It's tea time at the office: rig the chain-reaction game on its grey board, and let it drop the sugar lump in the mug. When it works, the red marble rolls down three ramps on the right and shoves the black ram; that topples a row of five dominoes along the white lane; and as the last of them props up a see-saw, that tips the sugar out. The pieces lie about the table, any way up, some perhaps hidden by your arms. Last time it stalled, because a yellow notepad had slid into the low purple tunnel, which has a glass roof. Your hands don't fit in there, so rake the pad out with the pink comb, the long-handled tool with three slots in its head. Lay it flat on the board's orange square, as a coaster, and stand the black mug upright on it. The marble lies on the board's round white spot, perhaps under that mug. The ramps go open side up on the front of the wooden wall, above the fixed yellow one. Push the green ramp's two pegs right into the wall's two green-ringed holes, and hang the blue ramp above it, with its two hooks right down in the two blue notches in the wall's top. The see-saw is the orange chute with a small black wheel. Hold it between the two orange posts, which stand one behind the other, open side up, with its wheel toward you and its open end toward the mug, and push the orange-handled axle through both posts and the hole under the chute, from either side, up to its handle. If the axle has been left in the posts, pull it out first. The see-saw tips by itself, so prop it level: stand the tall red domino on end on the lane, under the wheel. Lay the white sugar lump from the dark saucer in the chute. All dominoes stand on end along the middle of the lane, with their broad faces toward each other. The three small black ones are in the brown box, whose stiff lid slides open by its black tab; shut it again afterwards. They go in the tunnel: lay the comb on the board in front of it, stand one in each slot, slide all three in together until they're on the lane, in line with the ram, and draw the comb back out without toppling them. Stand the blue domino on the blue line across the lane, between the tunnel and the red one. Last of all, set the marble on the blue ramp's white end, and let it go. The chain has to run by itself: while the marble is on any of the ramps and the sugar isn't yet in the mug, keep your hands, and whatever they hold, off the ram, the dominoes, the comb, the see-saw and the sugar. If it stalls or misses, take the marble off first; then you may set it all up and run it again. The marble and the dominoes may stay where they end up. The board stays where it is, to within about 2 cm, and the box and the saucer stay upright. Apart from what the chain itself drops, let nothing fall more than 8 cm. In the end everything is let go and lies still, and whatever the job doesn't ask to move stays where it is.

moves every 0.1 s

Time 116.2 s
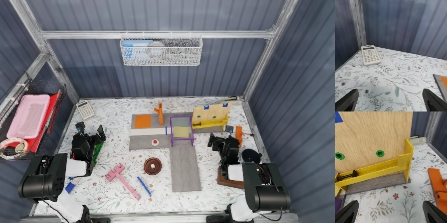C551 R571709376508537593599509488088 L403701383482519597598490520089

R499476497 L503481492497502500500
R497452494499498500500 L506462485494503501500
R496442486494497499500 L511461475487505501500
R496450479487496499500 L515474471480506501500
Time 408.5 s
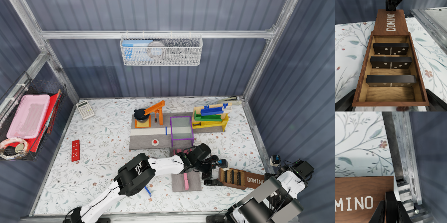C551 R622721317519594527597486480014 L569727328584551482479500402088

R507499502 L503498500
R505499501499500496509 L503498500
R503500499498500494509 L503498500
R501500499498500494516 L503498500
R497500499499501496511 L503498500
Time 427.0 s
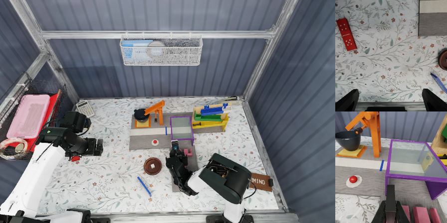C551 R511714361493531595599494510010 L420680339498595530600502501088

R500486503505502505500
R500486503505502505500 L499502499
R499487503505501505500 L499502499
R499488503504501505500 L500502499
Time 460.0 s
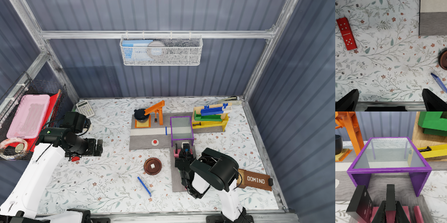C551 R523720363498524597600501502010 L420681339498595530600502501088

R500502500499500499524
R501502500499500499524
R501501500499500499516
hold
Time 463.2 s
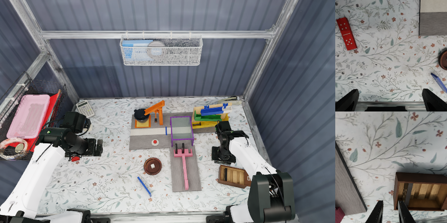C551 R565712339505600504599496484020 L420681339498595530600502501088

R522490483475502505500
R521490491479502506500
R514498490483502506500
R506504486487501506500
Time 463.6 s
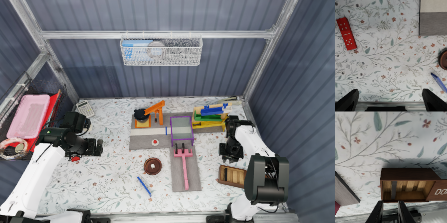C551 R573712339502599486598495481020 L420681339498595530600502501088

R501508482489500505500
R499508483491501504500
R499509484492501504500
R499508486493502504500
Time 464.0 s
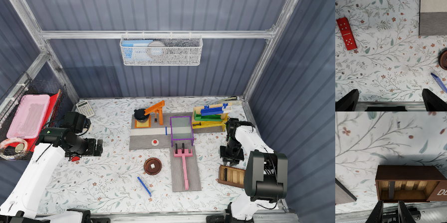C551 R574715336501598481598496482020 L420681339498595530600502501088

R499507489494502504500
R499507491495502503500
R499507491495502503500
R499505492495502503500
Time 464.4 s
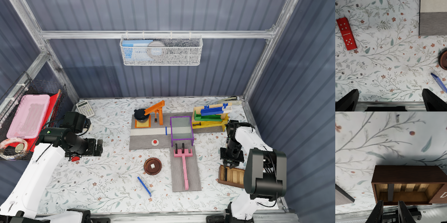C551 R574718334500597477598496481020 L420681339498595530600502501088

R499502493496502503500
R498500494497502503500
R497498494497501503500
R497498494497501503500
R497498493497501503500
R497498493497501503500
R497498493497501503500
R497498493497501503500
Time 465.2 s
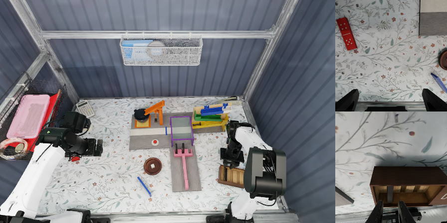C551 R574719335500597477598496481020 L420681339498595530600502501088

R497498493497501503500
R498498493497501502500
R498498493497501502500
R499498494
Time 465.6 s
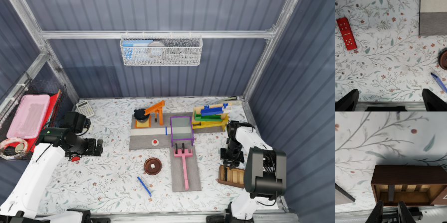C551 R574718334498597476598497480020 L420681339498595530600502501088

R499499495
R499499496
R499499496
R499499496
R499499496
R499499496
R500499496
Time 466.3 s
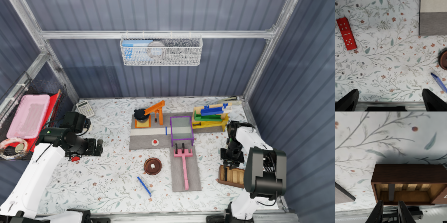C551 R574718333497597475598498480020 L420681339498595530600502501088

R500499497
hold
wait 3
R501504502501501500500
R501507504
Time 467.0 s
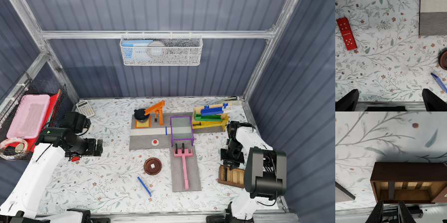C551 R574718333497596474598498479020 L420681339498595530600502501088

R502509506503501500500
R501509509504501500500
R501509507503501500500
R501509505502502501500
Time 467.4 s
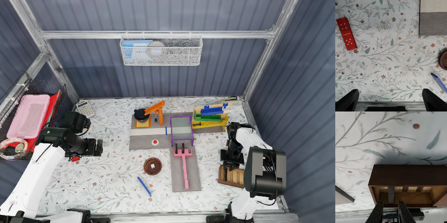C551 R574720333496597474598498479020 L420681339498595530600502501088

R501510502500502501500
R501508502
R501506504
R500504505
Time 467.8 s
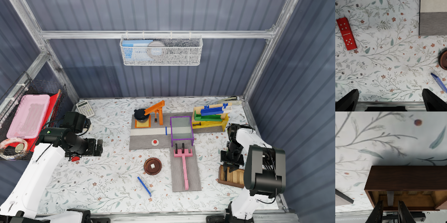C551 R574722332495596473597499478020 L420681339498595530600502501088

R501503505
R501503505
R501502505
R501502505
R500502505
R500502505
R500502505
R501502505
R501502505
R501502504
R500502504
R500502503
R500502503
R500502503
R500502503
R500502503
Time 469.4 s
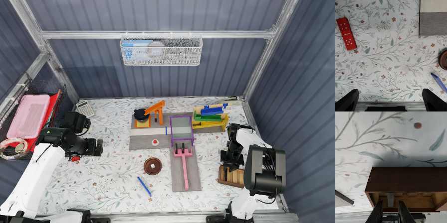C551 R574722332495596474597499477020 L420681339498595530600502501088

R500502503
R500501502
R500501502
R500501502
R500501502
R500501502
R500501502
hold
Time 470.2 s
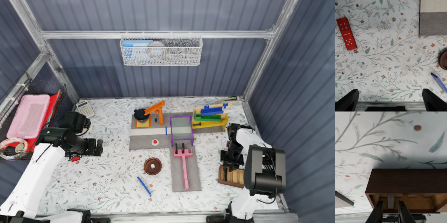C551 R574723333495596474597499477020 L420681339498595530600502501088

hold
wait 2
R500504501
R500509501501500500500
R500512500
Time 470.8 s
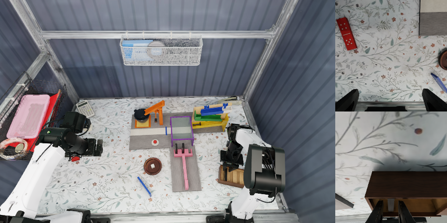C551 R574724333495597475597499477020 L420681339498595530600502501088

R500512499
R500510501502500500500
R500509500
R499508498501500500500
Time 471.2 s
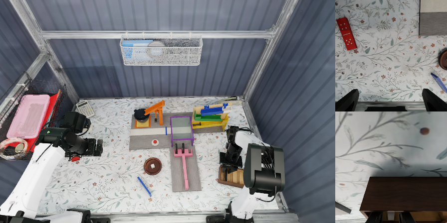C551 R574727332495597475597499477020 L420681339498595530600502501088

R499507496500500500500
R499505497
R500503499
hold
